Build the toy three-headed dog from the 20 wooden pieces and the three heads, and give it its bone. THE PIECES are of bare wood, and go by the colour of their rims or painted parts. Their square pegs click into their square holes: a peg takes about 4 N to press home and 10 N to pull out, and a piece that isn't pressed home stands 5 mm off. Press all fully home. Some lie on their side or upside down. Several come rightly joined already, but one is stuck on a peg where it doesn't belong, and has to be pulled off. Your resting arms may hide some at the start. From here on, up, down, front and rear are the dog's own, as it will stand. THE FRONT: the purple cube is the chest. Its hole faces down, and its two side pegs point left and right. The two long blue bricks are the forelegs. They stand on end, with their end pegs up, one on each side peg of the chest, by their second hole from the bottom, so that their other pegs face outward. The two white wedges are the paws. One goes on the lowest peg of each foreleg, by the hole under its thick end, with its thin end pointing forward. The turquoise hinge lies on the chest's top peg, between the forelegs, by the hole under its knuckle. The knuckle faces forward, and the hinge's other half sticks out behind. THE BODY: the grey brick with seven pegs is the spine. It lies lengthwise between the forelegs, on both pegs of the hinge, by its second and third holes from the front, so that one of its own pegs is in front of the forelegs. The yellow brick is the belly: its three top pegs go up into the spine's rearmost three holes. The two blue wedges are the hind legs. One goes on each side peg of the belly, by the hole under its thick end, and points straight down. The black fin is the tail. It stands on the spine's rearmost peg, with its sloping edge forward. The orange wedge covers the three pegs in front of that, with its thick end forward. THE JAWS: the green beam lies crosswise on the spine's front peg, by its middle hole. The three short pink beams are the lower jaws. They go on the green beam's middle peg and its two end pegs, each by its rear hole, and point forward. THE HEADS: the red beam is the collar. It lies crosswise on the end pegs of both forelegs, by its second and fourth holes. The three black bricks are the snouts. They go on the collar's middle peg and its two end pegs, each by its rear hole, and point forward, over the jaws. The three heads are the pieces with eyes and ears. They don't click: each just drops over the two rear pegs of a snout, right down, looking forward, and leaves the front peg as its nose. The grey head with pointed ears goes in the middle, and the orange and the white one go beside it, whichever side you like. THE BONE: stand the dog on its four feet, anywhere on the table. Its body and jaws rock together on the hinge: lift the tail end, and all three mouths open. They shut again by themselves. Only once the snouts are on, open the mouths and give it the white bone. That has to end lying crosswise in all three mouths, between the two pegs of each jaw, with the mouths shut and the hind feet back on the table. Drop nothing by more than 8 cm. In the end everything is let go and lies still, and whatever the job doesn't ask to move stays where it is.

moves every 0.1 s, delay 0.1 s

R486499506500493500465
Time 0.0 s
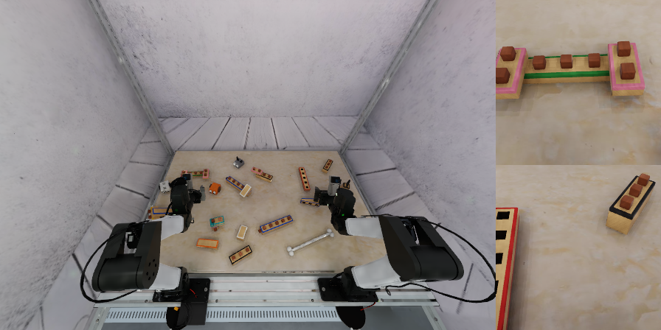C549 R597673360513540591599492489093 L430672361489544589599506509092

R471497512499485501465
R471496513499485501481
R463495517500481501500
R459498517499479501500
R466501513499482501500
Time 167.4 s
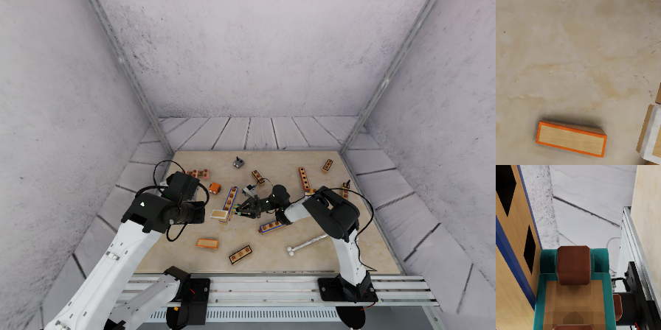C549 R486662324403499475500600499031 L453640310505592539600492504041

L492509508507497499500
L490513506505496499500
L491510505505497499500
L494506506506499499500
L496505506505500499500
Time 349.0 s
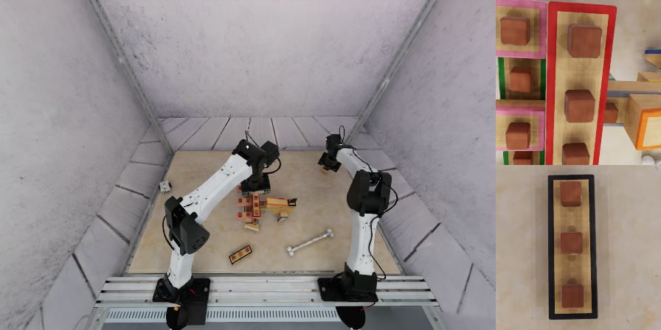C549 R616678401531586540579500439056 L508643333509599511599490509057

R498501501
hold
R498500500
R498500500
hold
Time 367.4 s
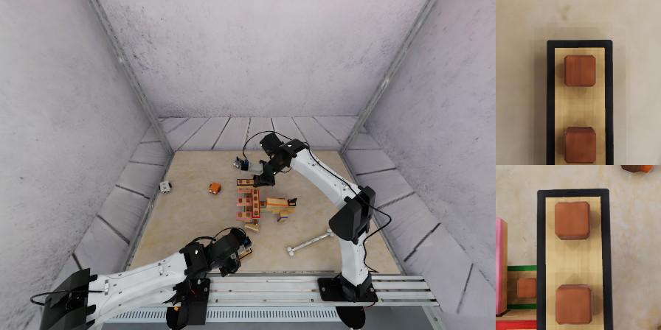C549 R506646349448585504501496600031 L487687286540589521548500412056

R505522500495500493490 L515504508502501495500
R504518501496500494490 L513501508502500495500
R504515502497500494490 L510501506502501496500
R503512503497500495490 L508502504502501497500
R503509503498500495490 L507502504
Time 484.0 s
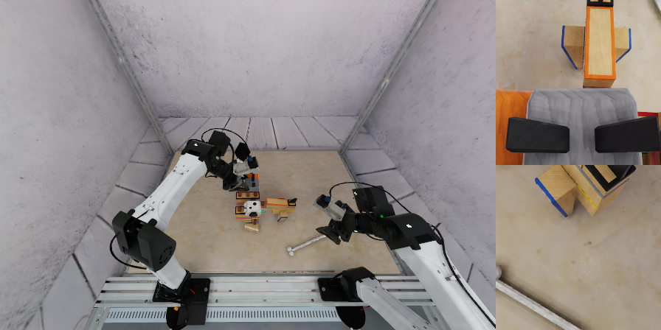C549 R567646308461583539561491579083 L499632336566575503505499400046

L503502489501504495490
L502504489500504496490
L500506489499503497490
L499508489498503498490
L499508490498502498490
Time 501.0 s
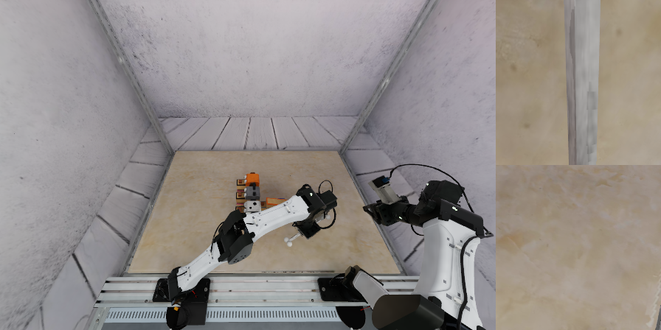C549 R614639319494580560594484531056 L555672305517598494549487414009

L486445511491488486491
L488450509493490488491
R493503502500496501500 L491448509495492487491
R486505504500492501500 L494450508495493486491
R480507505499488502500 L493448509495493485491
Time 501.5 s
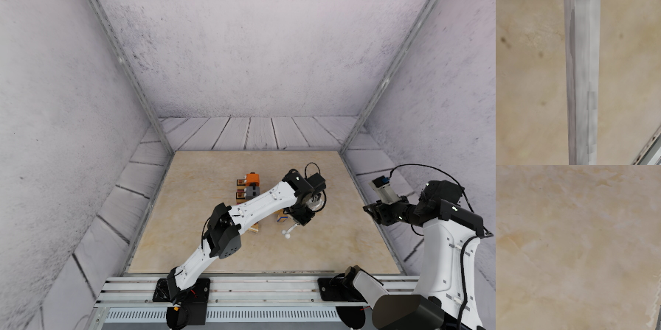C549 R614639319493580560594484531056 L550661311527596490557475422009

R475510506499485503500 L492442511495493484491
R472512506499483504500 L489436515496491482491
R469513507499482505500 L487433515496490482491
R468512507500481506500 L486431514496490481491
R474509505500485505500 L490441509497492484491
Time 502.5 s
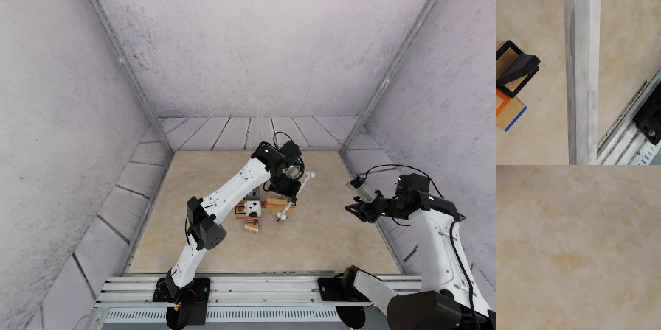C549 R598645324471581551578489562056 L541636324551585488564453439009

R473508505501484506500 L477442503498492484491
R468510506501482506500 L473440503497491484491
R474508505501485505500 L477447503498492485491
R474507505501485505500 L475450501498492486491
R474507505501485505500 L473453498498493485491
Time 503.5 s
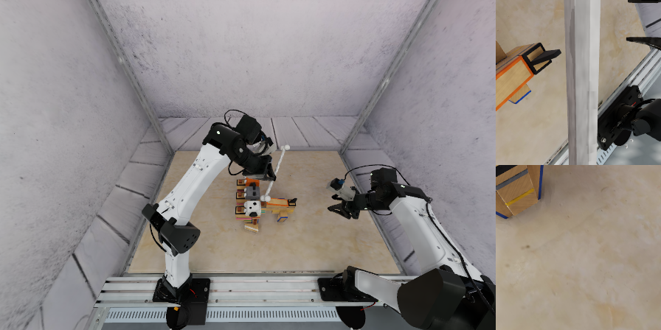C549 R581651327449579534551496586056 L519615330570571496564434460009

R467507506501481507500 L463474506499493485491
R467504507502480507500 L466480506499497486491
R467502508503481507500 L469487506499500489491
R468501508503481507500 L470498503498501490491
R469501506503482507500 L470506499497502491491
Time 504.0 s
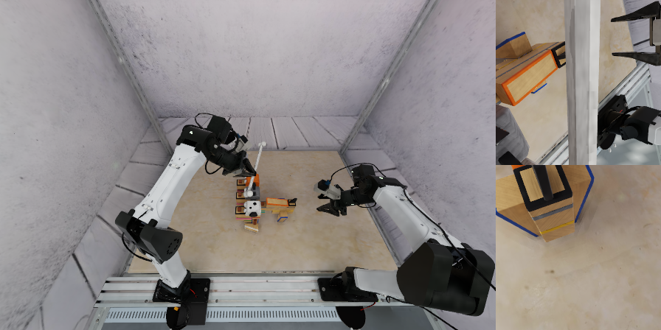C549 R571656330440577522533499594056 L504614336576565500562427471009

R469501506502482507500 L470511497496502491491
R475500504502486506500 L478500496500502491491
R475501503502485506500 L479498494501502490491
R473502502501485506500 L477499492501501489491
R470503503500483507500 L472504491500499489491
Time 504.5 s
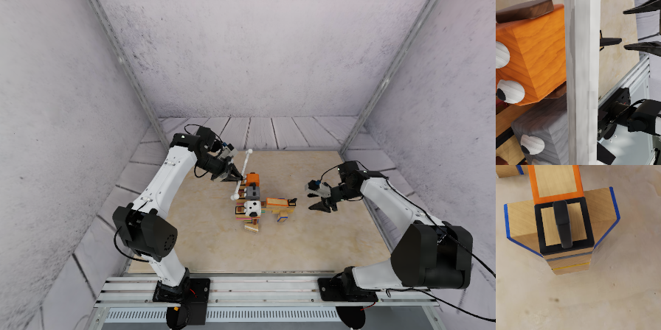C549 R563658332434575511515499599056 L492626338578562495560423480009

R474502501500486507500 L478499494501499490491
R483499498499491506500 L480499492502499489491
R489496495499495505500 L481501489502499487491
R491495495499496505500 L476508487500497486491
R492496494498497504500 L481502492502497488491
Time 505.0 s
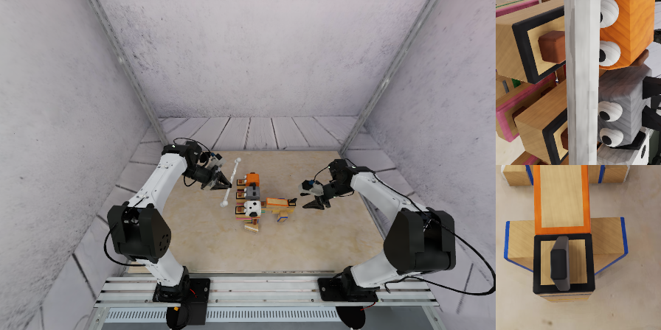C549 R558659334432573504503497600056 L481636335582556494556418489009

R492496494498497504500 L484502490504496487491
R492497494497498504500 L486504487505495486491
R493498495497498504500 L484508485503493485491
R496499496498499503500 L486503491505493487491
R498499498 L497499494507494488491
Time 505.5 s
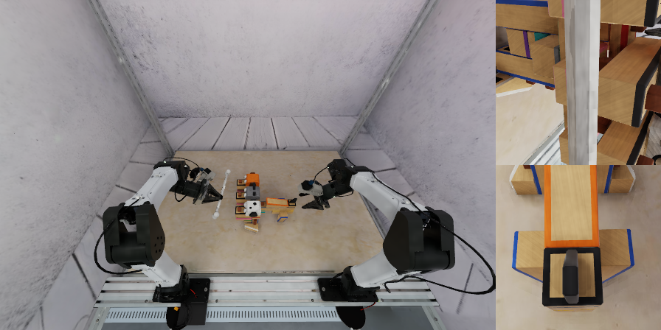C549 R556659333429571501501499600056 L471648329588547497547412501009

L506497495508495489491
L509495496508495490491
L509493500506495491491
L507492502505495491491
L507490503505496491491
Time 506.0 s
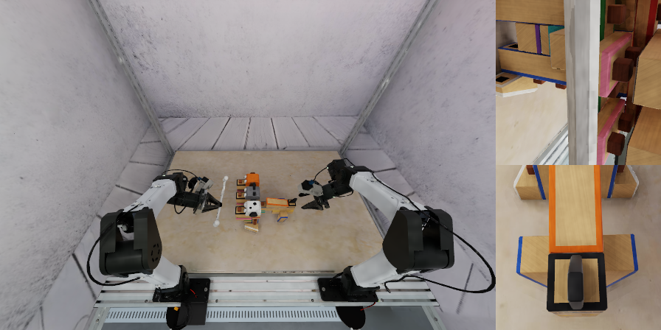C549 R556658333428570501501499600056 L472653325591542502542409501009

L507490502504496492491
L507488501504497492491
L507488500504497492491
L507488500504497492491
L506487501503498493491
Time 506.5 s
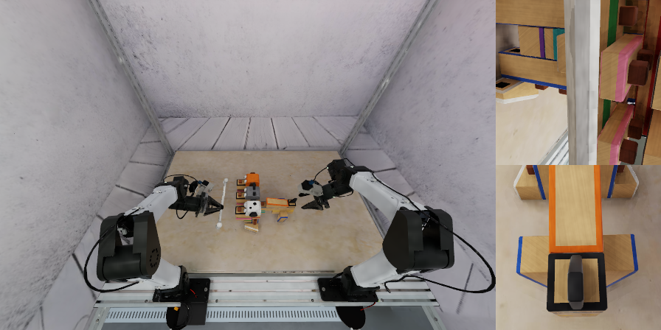C549 R556658333428570501501499600056 L473657324592539506539408502009

L505484503504498494491
L504482504504499494491
L504482503503499494491
L504482502503499494491
L504482502503499494491
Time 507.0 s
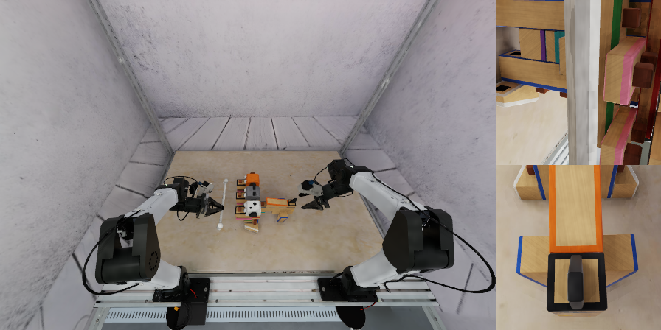C549 R556658333428570501501499600056 L474657324592538507538408502009

L504485501503500495491
L503489501502500497491
L501494501
L500497501
L499498502
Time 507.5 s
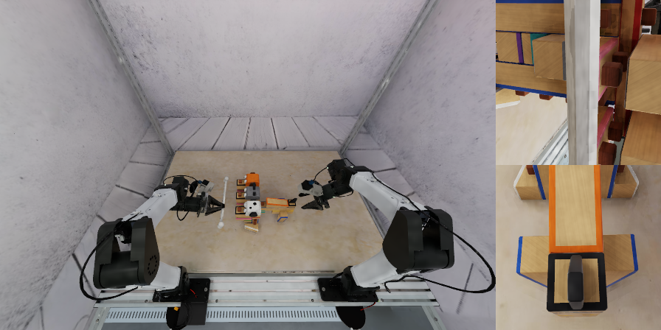C549 R556658333428570501501499600056 L475654324594534508534406500009

L499498502
hold
hold
hold
hold
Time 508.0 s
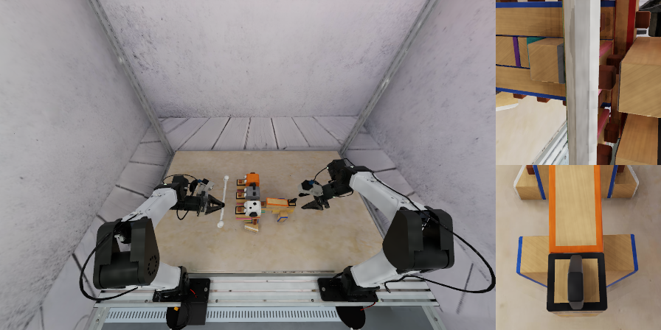C549 R556658333428570501501499600056 L475653325594534509534406499009

hold
R496504500
R492508501
R487514500
R485516501
R489513503
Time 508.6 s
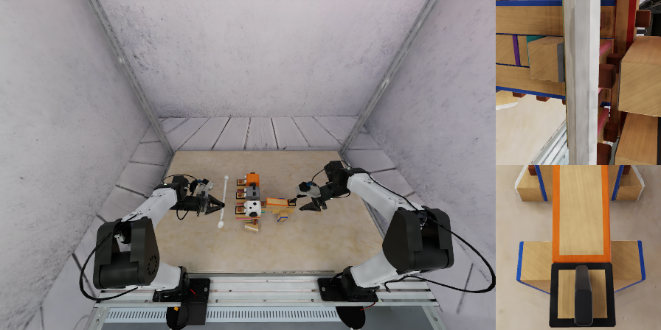C549 R553661332428570500499499600056 L475653325594534508534406500009

R490510505
R491510506
R491511504
R494509504
R495508504
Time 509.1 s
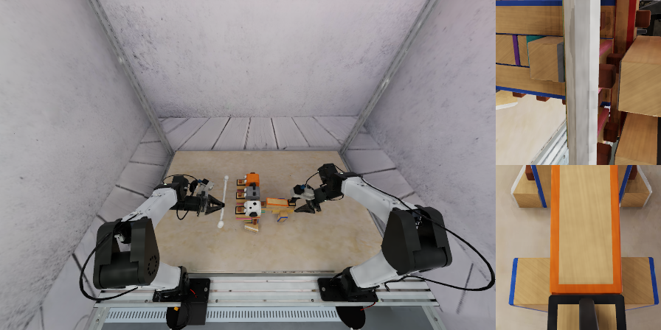C549 R549664332428569500499499600056 L475653325594534508534406500009

R495509504
R494511502
R494511502
R495511503
R497509503
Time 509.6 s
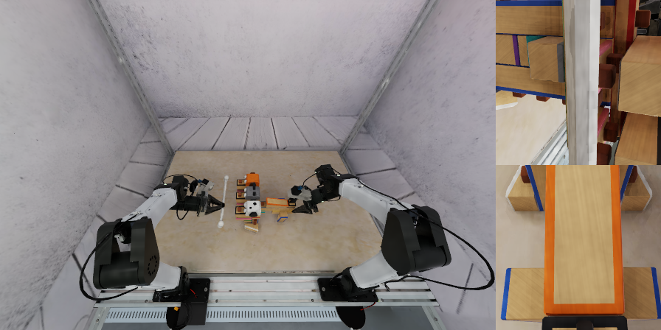C549 R547666332428569501500498600056 L475653325594534508534406500009

R499508503
R500508502
R500508501
R500508501
R500507501
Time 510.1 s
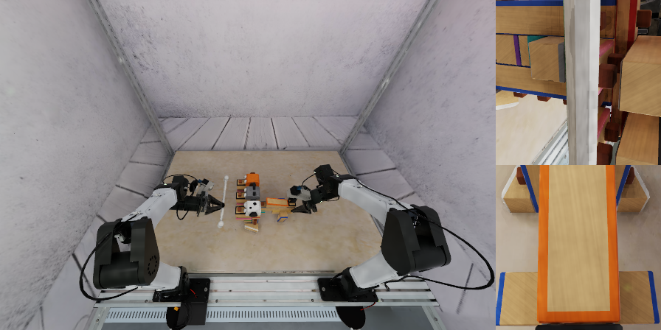C549 R546666333428569502500497600056 L475653325594534508534406500009

R500507501
R500506501
R500504500
hold
hold
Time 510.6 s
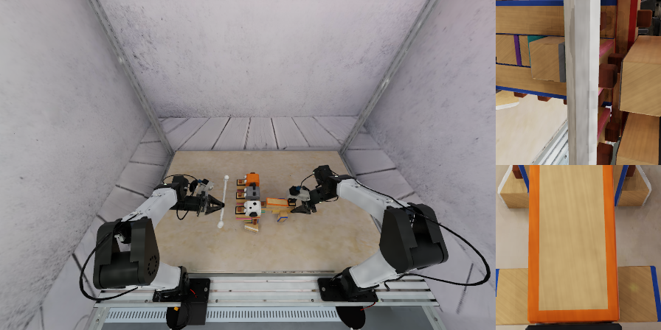C549 R546668333429570501501499600056 L475653325594534508534406500009

hold
hold
R500499500500499500460
R500499500500499500460
R500499500500499500463
R500499500500499500469
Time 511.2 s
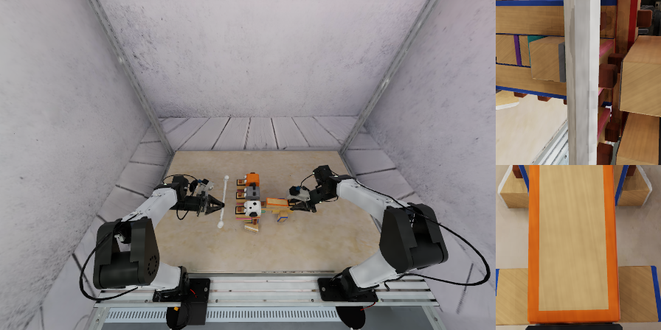C549 R546668333429570501501499600031 L475653325594534508534406500009

R500499500499499500469
R500499500499499500469
R499492499500500495490 L503501499
R498485499500500491490 L506502499
R496480498500500487490 L508503499
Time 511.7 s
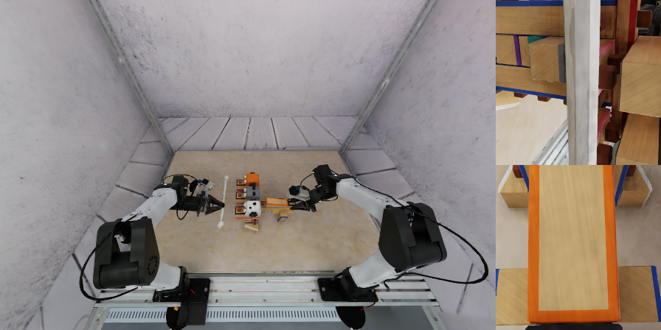C549 R546667334431572500500499600031 L475653325594534509534406499009

R497477497500501485490 L510504498
R498483496500502489490 L507504498
R498485496500502489490 L506505499
R498486496500502490490 L506505499
R497485496500502489490 L506505497
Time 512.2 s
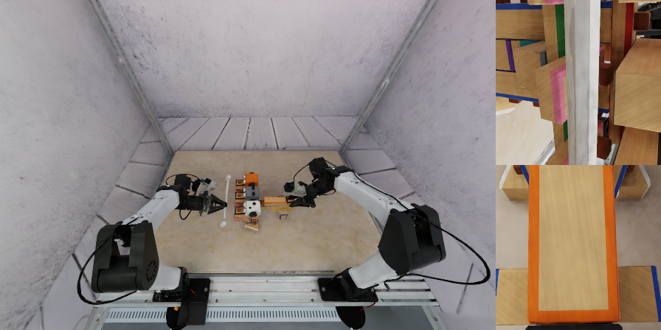C549 R544662334440580500499499600031 L477653325594534508534406498009

R497486496500502490490 L506504497
R497488496500502491490 L505504498
R497489496500502492490 L505504498
R497490497499502492490 L505505498
R498491497499501493490 L504504498
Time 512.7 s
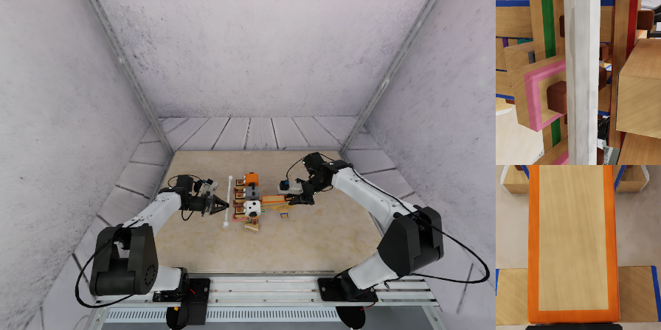C549 R543657334451587501499499600031 L479654325594534508534406499009

R499494498499501495490 L503504497
R500497498 L502503497
R501498497 L502504497
R501498498 L502504497
R501498498 L502504497
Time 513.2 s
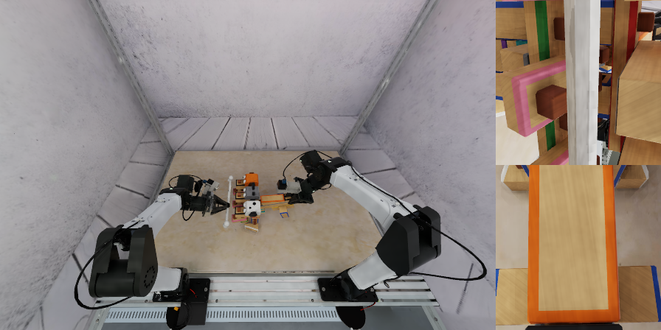C549 R542656334453588501499499600031 L480654325594534508534406500009

R501499498 L501503498
R501499498
R501500498
R501499498
R501500498
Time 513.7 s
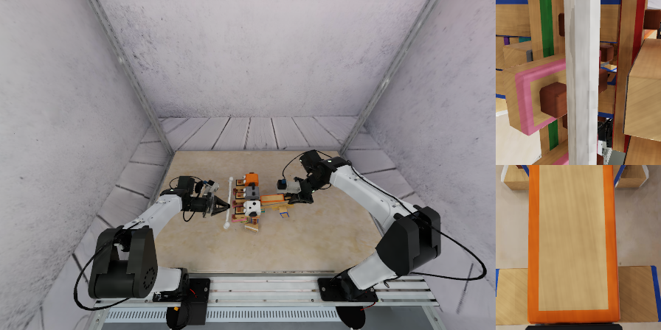C549 R542656334454589501500499600031 L480655325594534508534406500009

R501500498
R501500498
R501500498
R501500498 L502500499
R501500498 L503500499
R501500498 L505500500
L505500501
L505500502
L504500503500498500491
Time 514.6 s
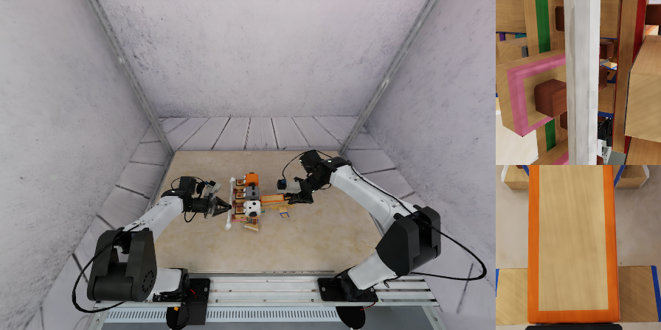C549 R542656334454589501500499600031 L482655324594534508534406500009

L504500503
L504500503
L505499504
L505499504
L505499504
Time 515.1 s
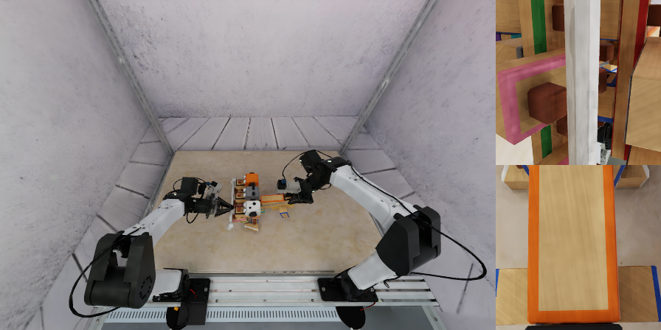C549 R542656334454589501500499600031 L484655324594534508534406501009

L505500504
L505500504
L505500504
L506499504
L506499504
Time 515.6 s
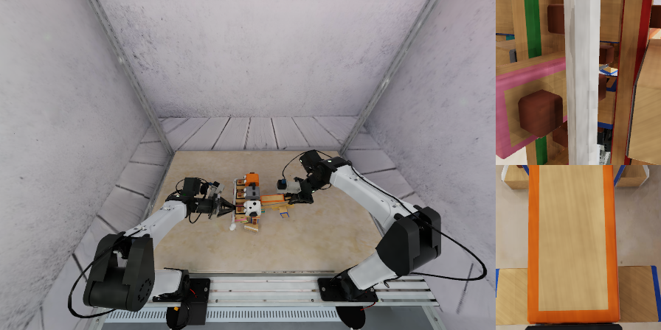C549 R542656334454589501500500600031 L486656324594534508534406502009

L506499504
L506500504
L505501505
L505503505
L504504505
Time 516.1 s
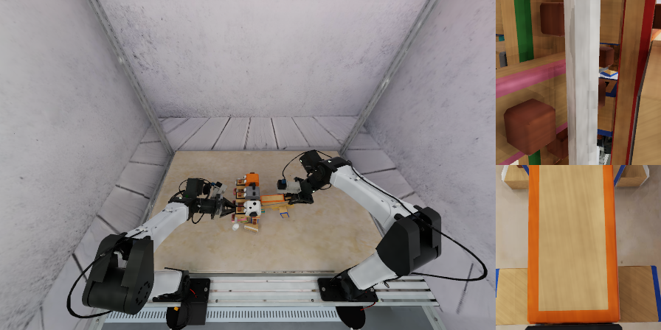C549 R542656333454589501501500600031 L489656323594534508534406502009

L504505505
L503507505
L503508505
L502507505
L501505505
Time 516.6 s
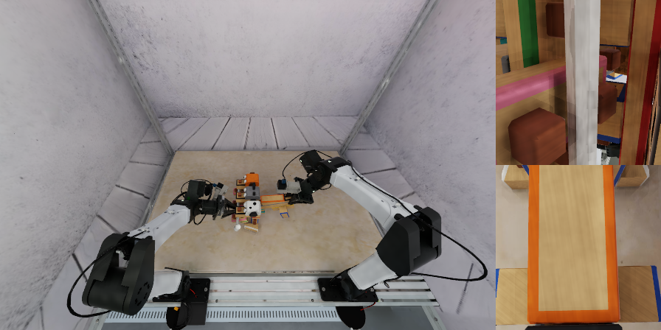C549 R542656333454589501501500600031 L490658323594534509534406501009

L500504506
L500504505
L500504505
L500504504
L500503504
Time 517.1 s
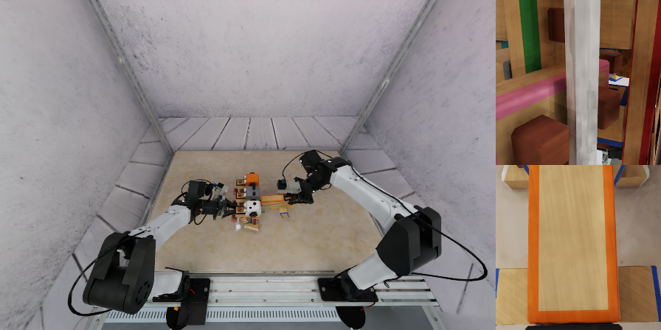C549 R542656333454589501501500600031 L490658324594534509534406501009

L500501503
hold
hold
hold
hold
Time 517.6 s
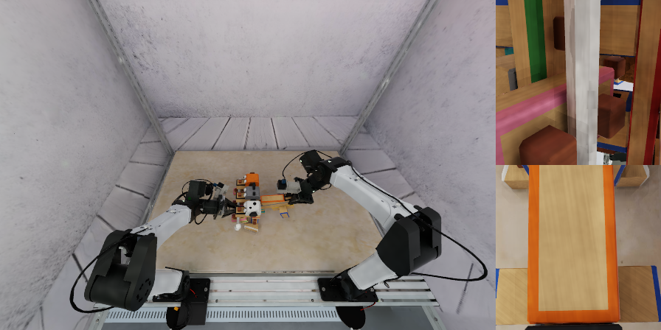C549 R542656333454589501501500600031 L490659324594534509534406500009

L500500500500500500514
L500500500500500500507
L500500500500500500505
hold
hold
hold
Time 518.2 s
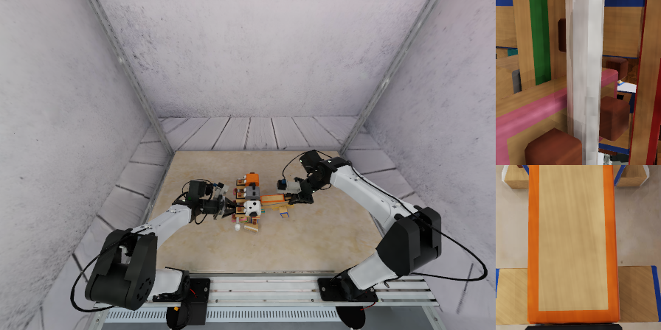C549 R542656333454589501500499600031 L490659325593534509534406501016

hold
L497498500
L494497501501499499500
L492496501
L491495500
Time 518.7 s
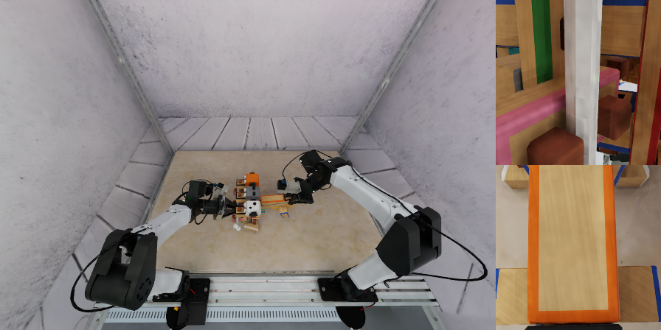C549 R542656333454589501500499600031 L490659325593534510534406501016

L492494499
L493492499
L493492499
L492492499
L492492499
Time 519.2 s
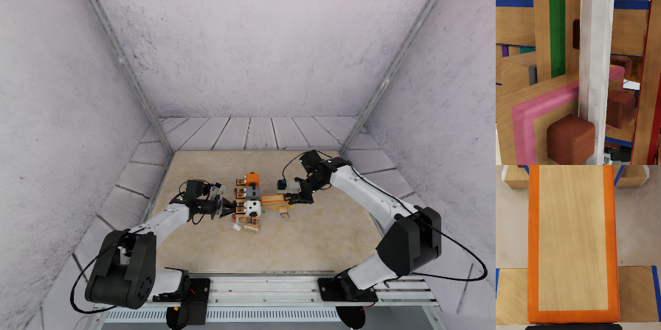C549 R542656333454589501500499600031 L487659325593535510535406502016

L492492498
L490490498501502498500
L487488497501502498500
R504506501500500505490 L484487497501502498500
R507511502501500509490 L482489495500503497500
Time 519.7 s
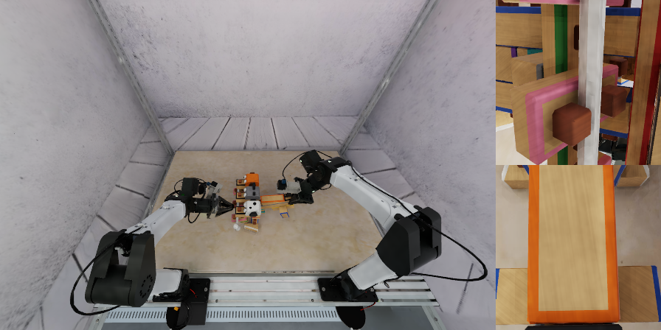C549 R542656333454589501501499600031 L482657326592536512536407501016

R507517501501499513490 L482491493500503497500
R506518502501499515490 L483490492499503497500
R502513503501498511490 L490491490500503496500
R500512503501498510490 L496492491500503496500
R499511504502498509490 L500494492500502496500
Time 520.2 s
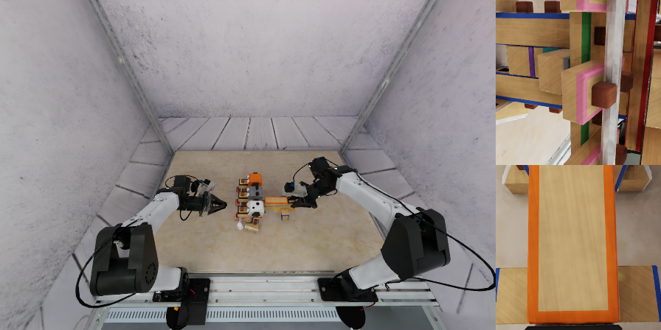C549 R546661333442582501502500600031 L476655326592537511537407500016

R499512504502499509490 L500494495500501496500
R498510503501498508490 L500493497500501496500
R498509503501498507490 L500493498500501496500
R498509503501498507490 L500494499500500497500
R497511504501498507490 L500496500
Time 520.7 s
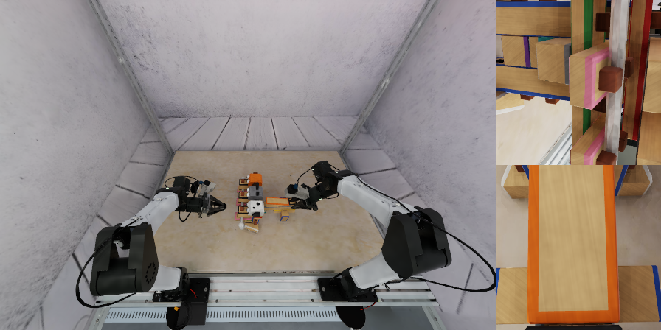C549 R547664333436577501502500600031 L476655325593535510536407500016

R496512504501498507490 L500498500
R496510505501498506490
R496508505501498505490
R496506505501499503490
R496506505501499503490
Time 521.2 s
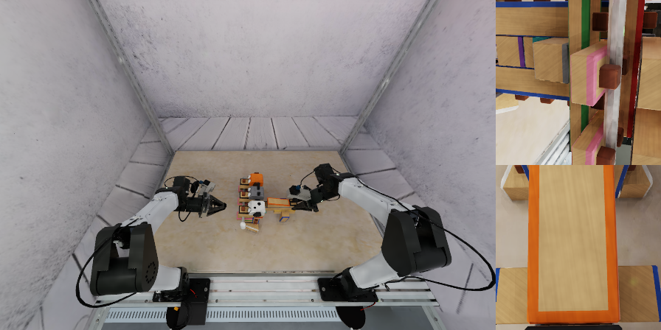C549 R547666332432574501502500600031 L476654325594534510534406500016

R496506505501499503490
R496505505
R497504505
R498502504
R500501503
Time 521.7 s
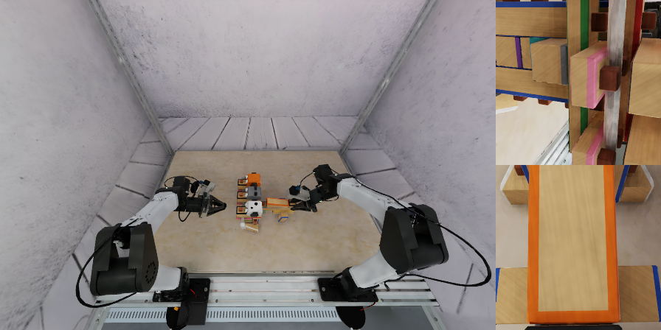C549 R546668333430572500501500600031 L476654325594534510534406500016

R500500503
R500500503
R500499503
R501499503
R500500503
R500500502
R500500502
R500499503
R500499503
R500499503501500499525
R501499503501500499525
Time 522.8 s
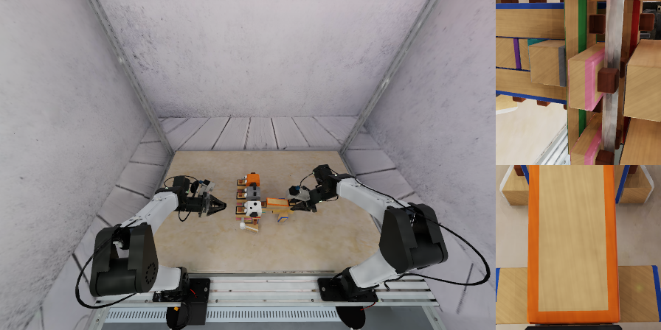C549 R546668333430572500501500600033 L476654325594534510534406500016

R500499502501500499523
R500498504
R499498504
R499497504
R505490504 L489490499504498505500
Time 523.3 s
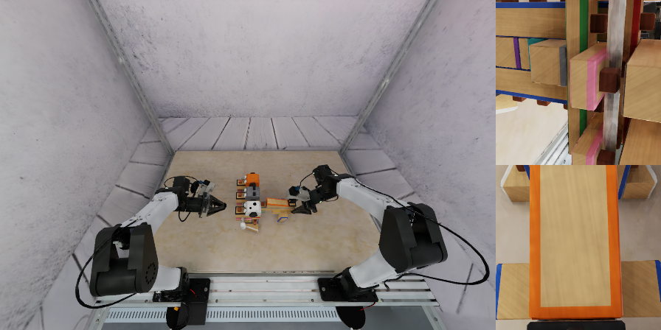C549 R547668333431572500501501600055 L476654325594534510534406500016

R511484504 L479480498507496509500
R511485502 L479479498508496510500
R515483498 L483477499510496513500
R517480495 L487481497510496516500
R518468493503501500500 L485481499511494519500
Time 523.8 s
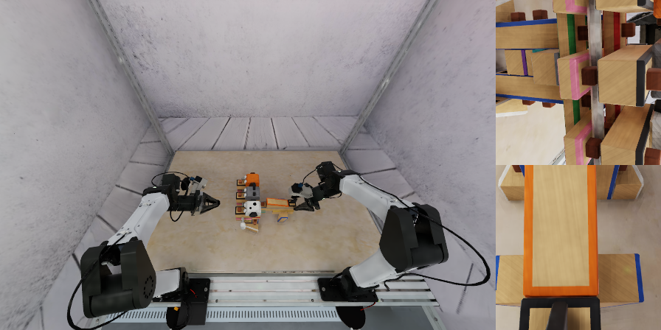C549 R550664334431573501500499600055 L470647324589541519543410494016

R519459491507501499500 L482480502513492520500
R513465489506501499500 L486487503508493515500
R510464486511502498500 L486490503507493516500
R507465483515504496500 L485490504508492517500
R509464481519506494500 L482486505512491520500
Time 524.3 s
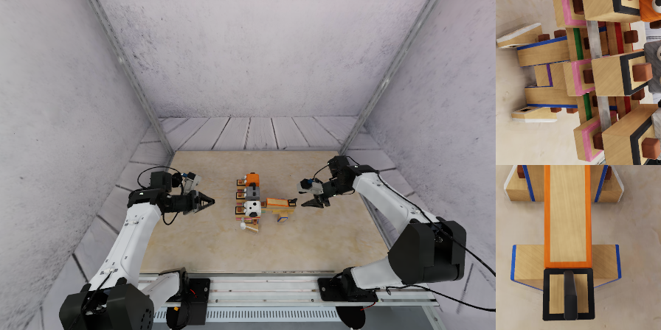C549 R555652333433573509502490599055 L466641323578554532560421485016

R509465482521507494500 L481483505515490521500
R510472486521508494500 L480484507515490521500
R509480490519508494500 L480487509514490520500
R507488495514507495500 L484490510511492516500
R507490498514507496500 L485491510511493515500
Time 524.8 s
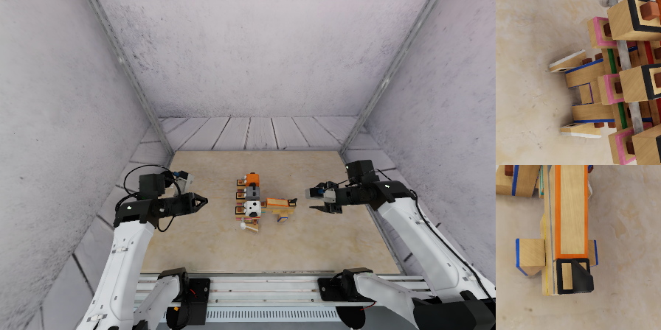C549 R558638325440573533507464593055 L459637322560563549578440482016

R506492499513506496500 L486491510511493514500
R506492498513506496500 L487491510511493514500
R504490499513505497500 L489492509510494512500
R505492500513505498500 L489496509509494511500
R505494500513505498500 L488499509508494511500
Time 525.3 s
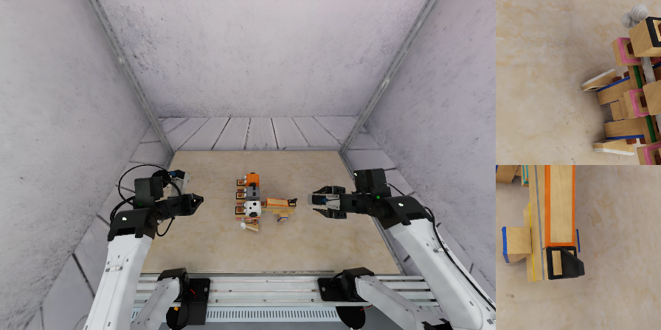C549 R560635322445570546509450586055 L456634322547564560587454482016

R505494500514506498500 L488499509509494511500
R505493500515506498500 L488497509510494512500
R504493503512505499500 L491496509508496509500
R503494506508504499500 L493495509506497507500
R502495508505503500500 L495496510505498504500
